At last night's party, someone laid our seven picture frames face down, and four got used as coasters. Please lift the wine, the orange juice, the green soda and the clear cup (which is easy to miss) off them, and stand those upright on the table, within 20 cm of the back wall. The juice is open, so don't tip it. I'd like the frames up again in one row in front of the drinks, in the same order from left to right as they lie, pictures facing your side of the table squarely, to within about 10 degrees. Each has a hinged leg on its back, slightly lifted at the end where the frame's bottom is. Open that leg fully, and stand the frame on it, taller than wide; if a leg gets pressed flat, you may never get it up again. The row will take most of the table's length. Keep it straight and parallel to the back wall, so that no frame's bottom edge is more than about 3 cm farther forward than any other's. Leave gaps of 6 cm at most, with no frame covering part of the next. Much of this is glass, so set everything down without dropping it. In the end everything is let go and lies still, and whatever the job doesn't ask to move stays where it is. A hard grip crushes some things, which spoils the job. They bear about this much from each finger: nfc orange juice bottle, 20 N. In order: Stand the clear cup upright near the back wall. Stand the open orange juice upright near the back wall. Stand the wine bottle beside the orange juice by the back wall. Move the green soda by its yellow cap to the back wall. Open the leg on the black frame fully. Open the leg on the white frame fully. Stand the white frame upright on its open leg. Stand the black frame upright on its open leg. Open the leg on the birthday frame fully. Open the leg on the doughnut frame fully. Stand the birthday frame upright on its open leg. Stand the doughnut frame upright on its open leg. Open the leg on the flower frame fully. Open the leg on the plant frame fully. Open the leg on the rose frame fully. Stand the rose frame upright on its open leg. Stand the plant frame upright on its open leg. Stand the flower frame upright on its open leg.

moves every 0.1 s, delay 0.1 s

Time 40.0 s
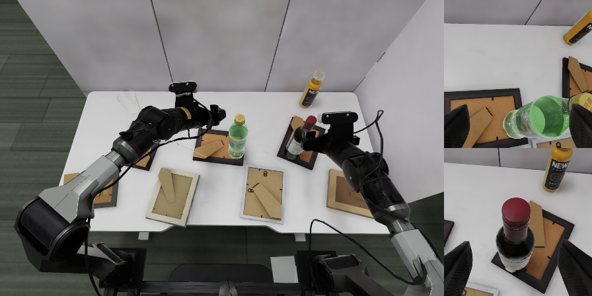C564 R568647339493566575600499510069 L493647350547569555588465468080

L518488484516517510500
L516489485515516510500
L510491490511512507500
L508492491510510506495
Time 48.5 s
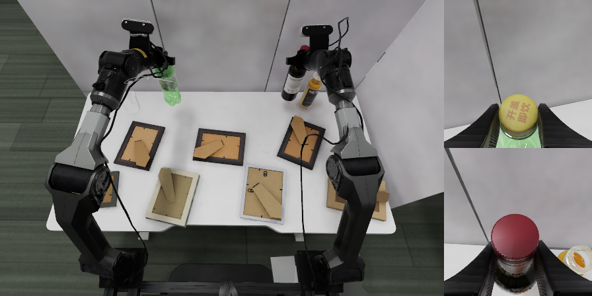C564 R566643407496566575600499506029 L450632398516560579598502479030

R500509511 L466508521497493500490
R500509509 L470508519497494500490
R500513506 L469514519497494500490
R500515504 L469519520496494500490
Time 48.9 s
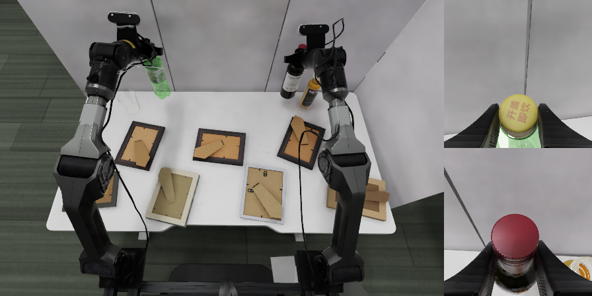C564 R566646411497566575600498506029 L441633405510559580599502486030

R500513503 L473520518496495500490
R500516503 L479531513496496500490
R500519502 L484540509497498500490
R500513500 L492533506
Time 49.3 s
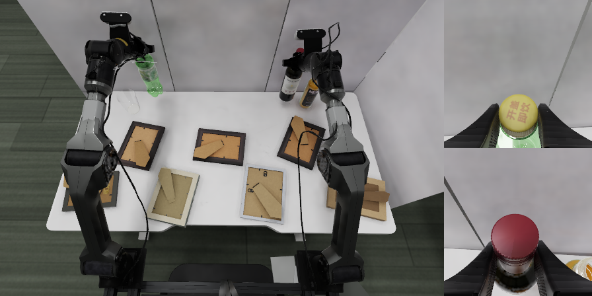C564 R566652413497567574600498506029 L432639411506561579600502491030

R500509499 L496529503
R500504498 L499523501
R501498498503500502490 L500515501
R501499498 L500514500
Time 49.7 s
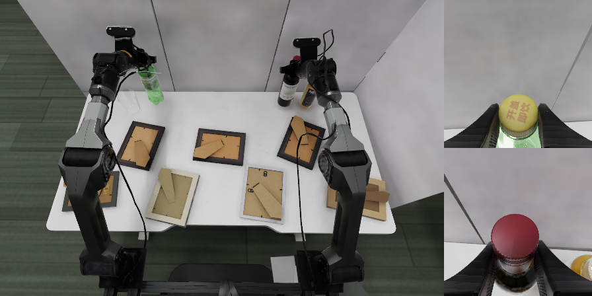C564 R565660413496568573600498507029 L431651412505563578600502492030

R502499499 L500512500
R501499499 L500511499
R501500498 L500510499
R501500498 L500508499
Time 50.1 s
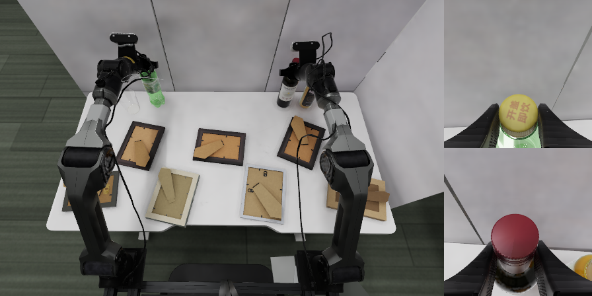C564 R566662413496567574600498507029 L431656412505562578600502492030

R501499497 L500505499
R502502497 L500508498
R502504497 L500510498
R502504497 L500511498
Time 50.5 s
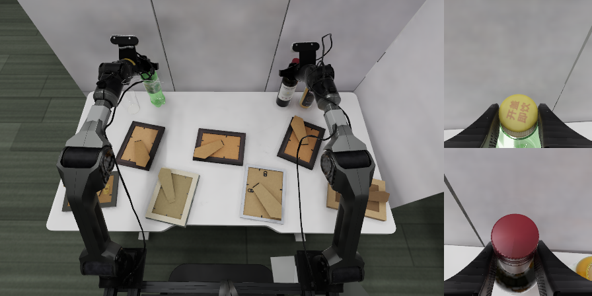C564 R565662414495566575600499507029 L431656412505560580600502492030

R502506497 L500513498
R502508496 L500514497497500500490
R502508496498500500540 L500514497497500500540
R502507496497501500540 L500514497496500500540
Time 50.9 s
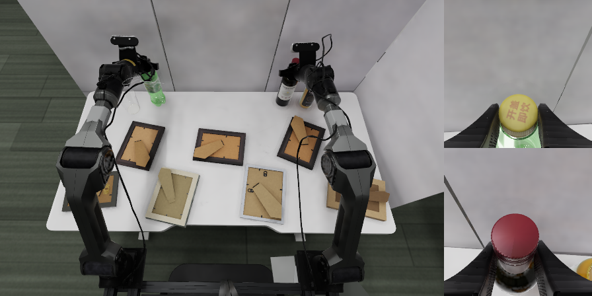C564 R565661414495564577600499507036 L431656413506558581600502492037

R502509495496501500537 L500515496496500500536
R503526492491501499517 L500525494492500500517
R503538490488500499500 L500530494491500500500
R502538491488500499500 L500530494491500500500
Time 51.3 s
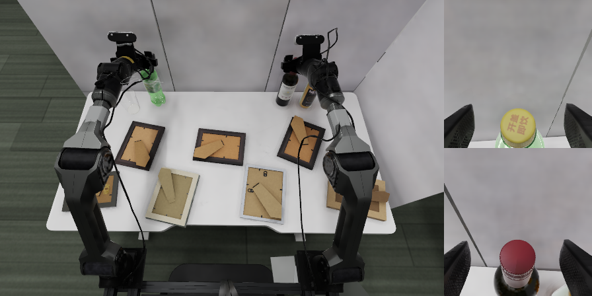C564 R566654415495558581600499507072 L431652414506555583600502492072

R502532492490500499500 L500526495492500500500
R501521495493500500500 L500520497494500500500
R500510497497500500500 L500512498496500500500
L500505499
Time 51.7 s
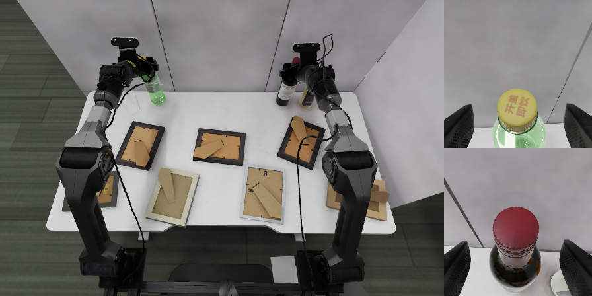C564 R566662413496565576600499507072 L431658412505560580600502492073

hold
R499497501
R500496501
R500496501
R500496501
R500497501
R500497501
R500497501
R500497501
R500497501
R500497501
R500498501
R500498501
R500498501
hold
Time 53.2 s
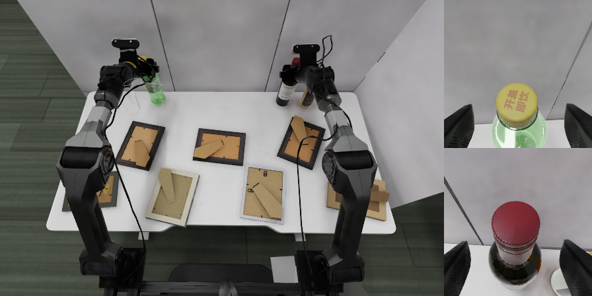C564 R566663413496566575600499507072 L431659412505561579600502492073

hold
hold
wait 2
R500496494 L500496494
R501491488 L500492488
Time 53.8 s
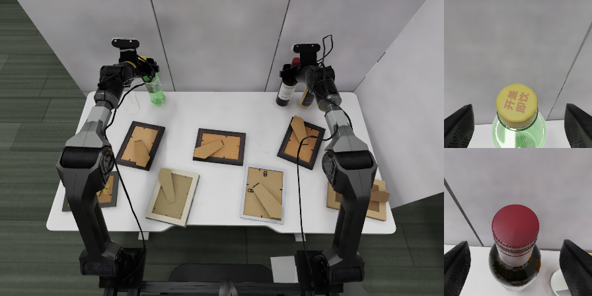C564 R566662413496565575600499507072 L431659412505561579600502491073

R502485480 L500485479
R502482474 L500476474
R497495468496499499500 L499480470499497496500
R491509463492497497500 L497487468496494493500
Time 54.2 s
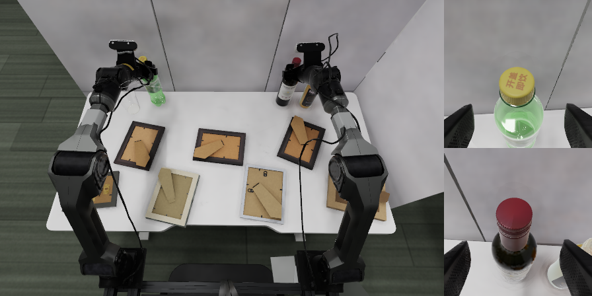C564 R567657407496565576600499507072 L431656405505563578600502492073

R490516469492497497500 L497496473495494492500
R487521467491496497500 L493504473492492491500
R487522463491496497500 L489508472491491490500
R488521462491496497500 L488508471491491490500
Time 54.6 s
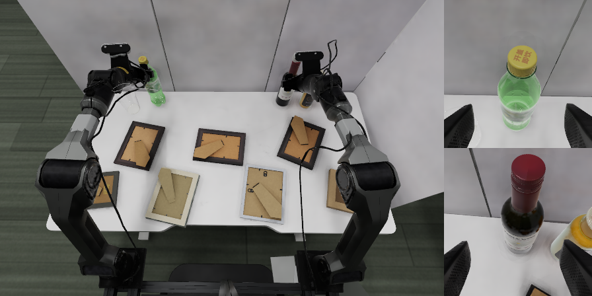C564 R563661395494572569599498510072 L429655396505568573600493499073

R488520462492496497500 L485510471491490490505
R488520461492496497500 L483512470491489491505
R488520461492496497500 L482513472491489491500
R488521460492496497500 L481515472490489491500
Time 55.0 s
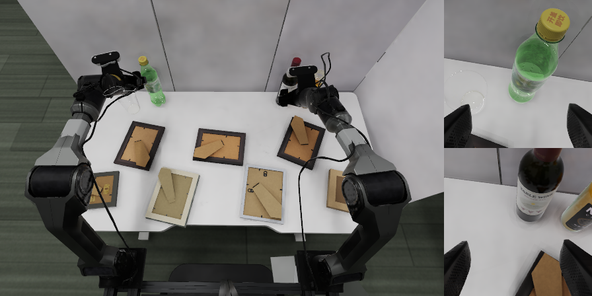C564 R559666382493578562599498515072 L423659387504576565598484512077

R489521459492496497500 L479516471490489492500
R490521461493496497500 L480516472491489492500
R490520460493496497505 L479517471491488493500
R490521459493496497505 L478518471491488493500
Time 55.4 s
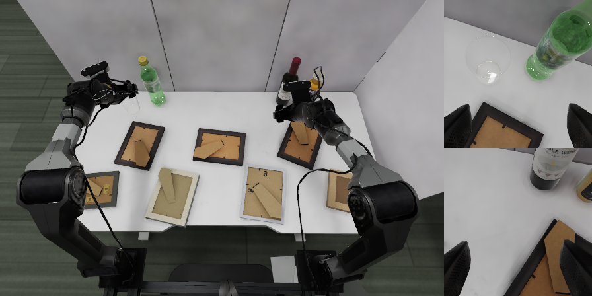C564 R556671372492582557598497519073 L417663380503581558595480524077

R490520460493496497500 L478518471491488493500
R490520459494495497500 L478518470491488493506
R491521458494495497500 L478519469491487493505
R491520459494495497500 L479518470491487494500
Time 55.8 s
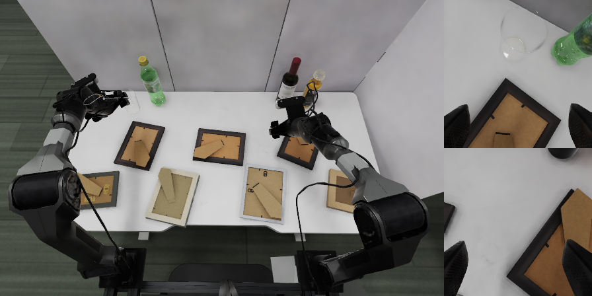C564 R552676359491586551597497524077 L409670371501587549589477538080

R492521459494494497500 L479518469491487494500
R492521458494494497500 L479519467491487494500
R492520459494494497500 L479518468491487495500
R492520458494493497500 L480518466491486495500
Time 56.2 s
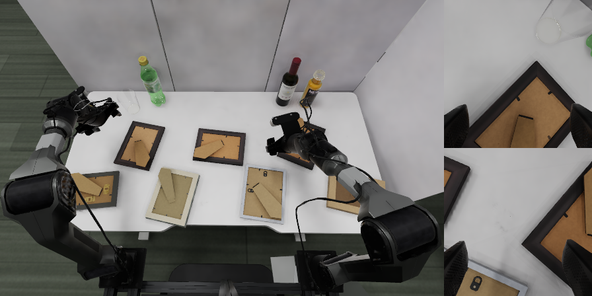C564 R548682345489589545595497530077 L400677361500592539580477555081

R492521457494493497500 L480518465491486496500
R493520458495493497500 L480517465491487497500
R493521458495492497505 L480517464491487497506
R494520457495492497505 L479517462491486498506
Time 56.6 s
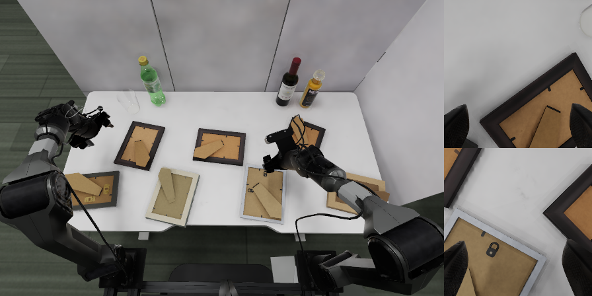C564 R545686334487591540593497537078 L395682353500595531571478567083

R495520458495492497500 L480517462491487498500
R495520457495491498500 L479517461491487499500
R495520456495491498500 L479517460491487500500
R495520457495491498500 L480517461491487500500
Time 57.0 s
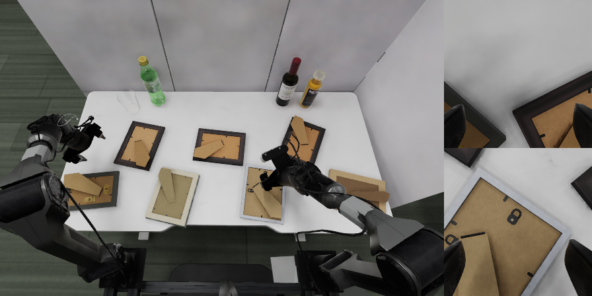C564 R542691322485592535589497546081 L387688342498598522559483579087

R496519458495491498500 L480517461491487500500
R497518461495492499500 L480516463492487500500
R498516464496493499500 L482515466492489501500
R499513472496495499500 L487513473494491501500
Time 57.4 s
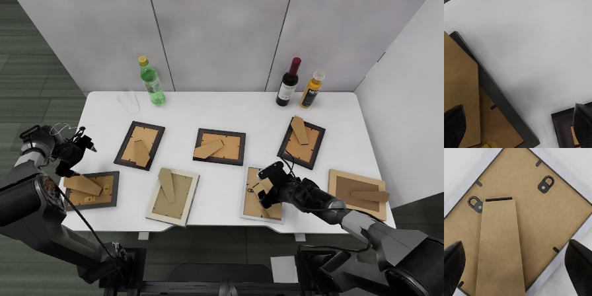C564 R539697309482594530583499555081 L380693330495599512546491588087

R501510482497497498500 L489512477495493501505
R502507489 L490512480495494500505
R503506492 L490511483496495500500
R504506493 L492510485496496500500
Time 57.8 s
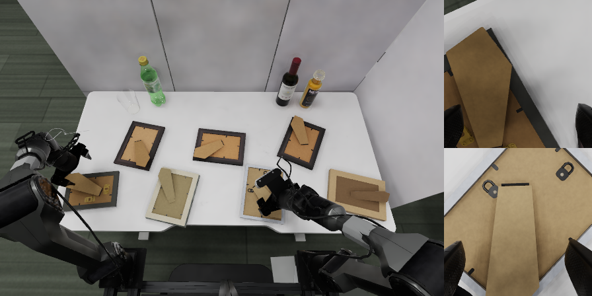C564 R538697306481594528582499557081 L377695326495600508540495592091

R504506493 L494510486497497500500
R504506493 L495509488497497501500
R503504494 L495509488497497501500
R502503497 L495509489497497501500
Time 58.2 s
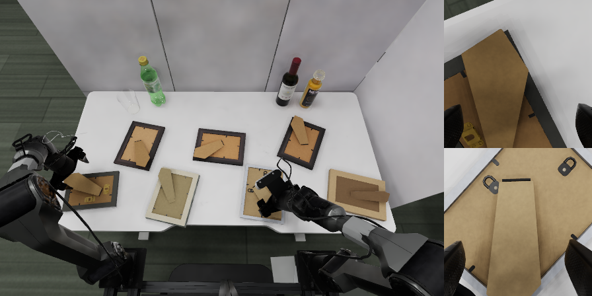C564 R538698304482594527582499557081 L374697323494600506536497593091

R502502498 L495509488497497500500
R502501499 L496507490497498500500
L498506493
L499505494
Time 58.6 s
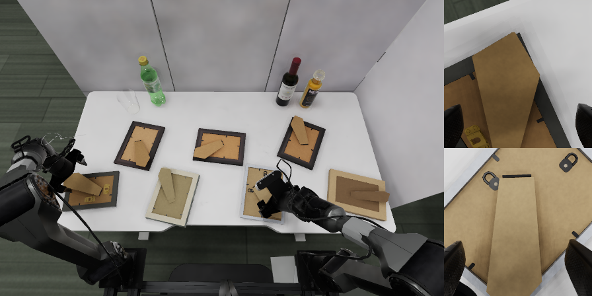C564 R539699304482595527582499557081 L373698321494600505534498594091

L500505495
L500504495
L500504495
L500504496
L500503497
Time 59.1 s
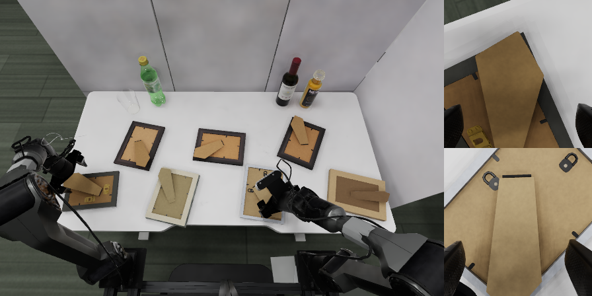C564 R539699304482595527582499557081 L373699320494600503534499594091

hold
hold
hold
hold
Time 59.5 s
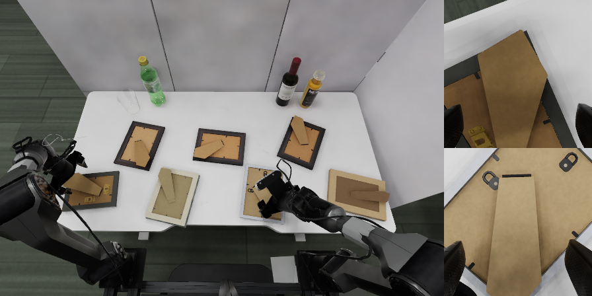C564 R539699304482595527582499557081 L373699320494600503534500594091

R500508500 L499507498
R500515500 L498514495501499501500
R498519502 L498518496
R496519505 L498519498
R495516507 L498516501
